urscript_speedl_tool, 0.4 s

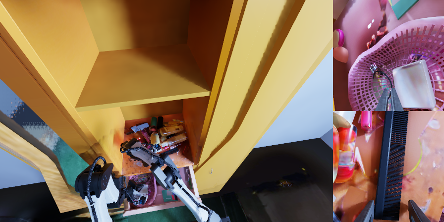R -120 878 424, 45 86 23, 48 -1 -88, 45. L -190 961 287, 59 66 47, -27 71 -65, 5. Camera 892, -2 71 70, 100 3 0

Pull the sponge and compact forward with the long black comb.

speedl(in_tool([-0.006, -0.016, 0.006, 0.02, -0.07, 0.02]), a=5) # right
rq_move(135) # right
speedl(in_tool([0.000, 0.000, 0.000, 0.00, 0.00, 0.00]), a=5) # left
rq_move(242) # left
